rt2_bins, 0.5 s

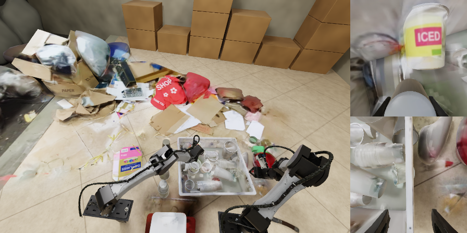R 310 -498 195, 39 21 -90, 11 -98 -18, 56. L 457 -96 77, 60 -10 -79, -19 -98 -2, 49. Camera -114 11 1104, 68 5 -73, 11 -99 3

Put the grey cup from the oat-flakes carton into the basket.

0 129 127 128 126 127 128 105 128 128 128 128 128 128 129
